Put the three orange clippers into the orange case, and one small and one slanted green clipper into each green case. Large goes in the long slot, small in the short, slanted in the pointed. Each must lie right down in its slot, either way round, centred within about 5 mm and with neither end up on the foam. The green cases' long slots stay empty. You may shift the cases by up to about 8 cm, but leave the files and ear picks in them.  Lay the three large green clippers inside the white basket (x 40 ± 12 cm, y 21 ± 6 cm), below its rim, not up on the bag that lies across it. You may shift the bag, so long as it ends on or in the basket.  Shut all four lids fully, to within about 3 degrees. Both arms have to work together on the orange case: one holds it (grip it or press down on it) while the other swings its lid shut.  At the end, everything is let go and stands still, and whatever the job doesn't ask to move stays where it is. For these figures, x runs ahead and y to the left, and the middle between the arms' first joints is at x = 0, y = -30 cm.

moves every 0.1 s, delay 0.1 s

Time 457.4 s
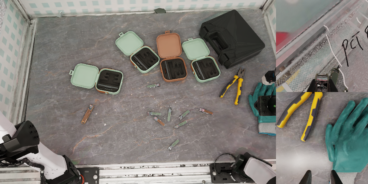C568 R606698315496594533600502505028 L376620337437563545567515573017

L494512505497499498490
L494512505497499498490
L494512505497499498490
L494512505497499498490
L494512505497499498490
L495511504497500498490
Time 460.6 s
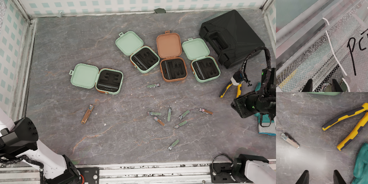C568 R585697316486594531591500541035 L374625338439568541567516573028

R464511494496487499500 L503481497505502504500
R463512495497487499500 L505477496506503505500
R465512497497488499500 L506476496506503506500
R464511499498488499500 L510472493509506505500
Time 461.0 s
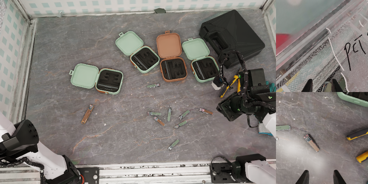C568 R571698314481595526581500558035 L375620337437563545566514574028

R463510501498487498500 L514470491510508504500
R464507502499487499500 L516474492510510503500
R462504505500487499500 L524479494510513502500
R460502506501486499500 L528486495509516500500
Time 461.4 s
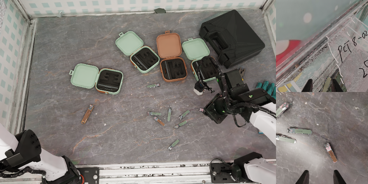C568 R558701311478596518568502573035 L379609333436553556570509571028

R462503506501487499500 L528489498509516500500
R461504505501487500500 L535491502507518500500
R461505504501486500500 L541495505504519499500
R461504504501486500500 L542499508502519499500
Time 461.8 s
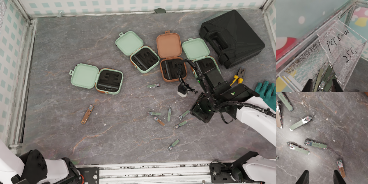C568 R545701311476596514555502583035 L388604328444547568578503563028

R460504504501485500500 L544505508499519499500
R459504504501484500500 L545510505496519499500
R459505503501484500500 L544511503495518499500
R458507501500482500500 L537525501491517499500
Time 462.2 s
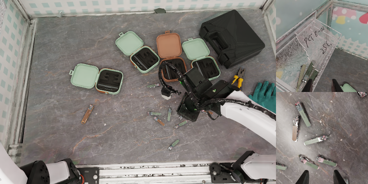C568 R533702312474596510542501591035 L401603330457545578588501548028

R456509500500481500500 L530540500486516500500
R459510500500482500500 L523545500484514500500
R461514499499482500500 L515547502484512501500
R464518498499482500500 L509550502484511501500
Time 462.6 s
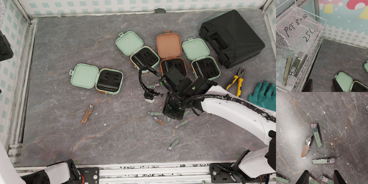C568 R521703312474596507527501596035 L409610329466551579593504537028

R464520498499482500500 L505551501484510501500
R471523497499483501500 L502549500485509500500
R477524497499485501500 L497546500487508500500
R483524497499488501500 L496544499488507500500
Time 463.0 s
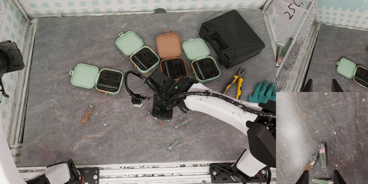C568 R511709311474597501510501600035 L410626328473565570595510528028

R487524497499491501500 L497544498489507500500
R490523497499494502500 L498544497489507500500
R493521497499496502500 L498541496490507499500
R496521495498497501500 L498541494490507498500
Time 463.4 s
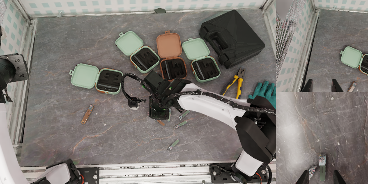C568 R508713312473596501503500600035 L408640326475574562596513523028

R499522493497497499500 L498543492490507498500
R501521492497497499500 L500541492491507498500
R501518492497498499500 L502541490491507497500
R502516491497498498500 L502541489492507496500
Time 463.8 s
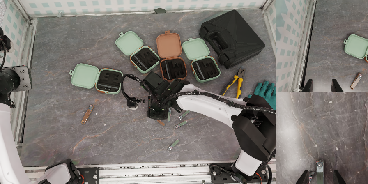C568 R507715313472596501502499600035 L406652323478581555597513519028

R501515492497498498500 L502539489492507496500
R502515491496498498500 L504540487492507496500
R502515491497498498500 L505540487492507495500
R502512492497498499500 L506537487492507495500
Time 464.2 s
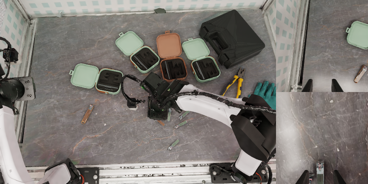C568 R507716313472596501502499600035 L406663319482586548598512515028

R501507494 L506538485492506494500
R499502498 L508540483492507494500
L508536483493506494500
L510536482493506494500
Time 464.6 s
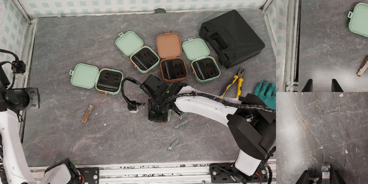C568 R507719311473596498500502600035 L406677313487591540599509510028

L510533484495506494500
L510533483494506493500
L509524488496505494500
L508521492497504495500
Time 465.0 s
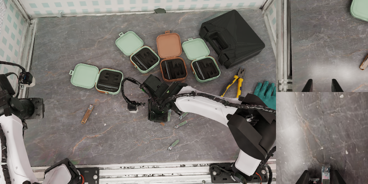C568 R507719311473596498500502600035 L407686308492593535600506507028

L509520494498504495500
L509521494498503495500
L508519494498503495500
L508516495498503495500
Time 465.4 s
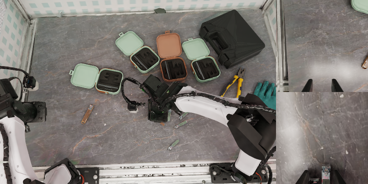C568 R507719311473596498500502600035 L408691306494594534600505506028

L507514495498503496500
L507512495498503496500
L507513495498502496500
L507514495498502496500
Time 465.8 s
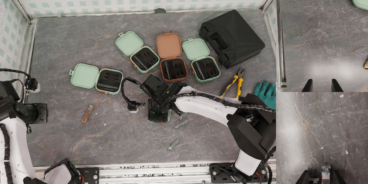C568 R507719311473596498500502600035 L408693306494594534600505505028

L508514495498502495500
L508511495498502495500
L507508496499502496500
L507507496499502496500
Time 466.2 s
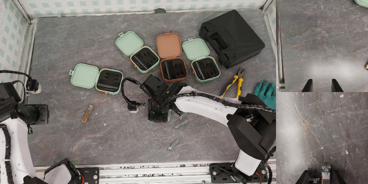C568 R507719311473596498500502600035 L408695306494594533600505505028

L508508495498502495500
L508507495498502495500
L507506495498501496500
L506505496498501497500
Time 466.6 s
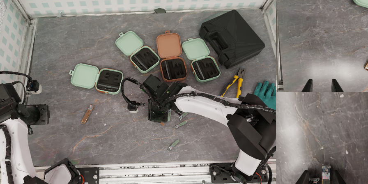C568 R507719311473596498500502600035 L409696306496594534600503504028

L504504497498501498500
L503502497
L502502498
L501502498
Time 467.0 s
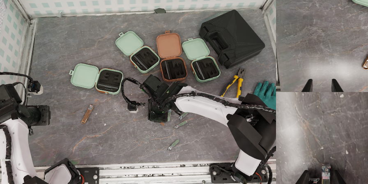C568 R507719311473596498500502600035 L410697305498594534600501503028

hold
hold
hold
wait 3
R501500500500500499472
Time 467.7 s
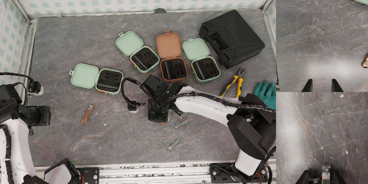C568 R507719311473596498500502600035 L410697305498594533600501503028

R502501500499501499472
R502500500499501499487
hold
hold
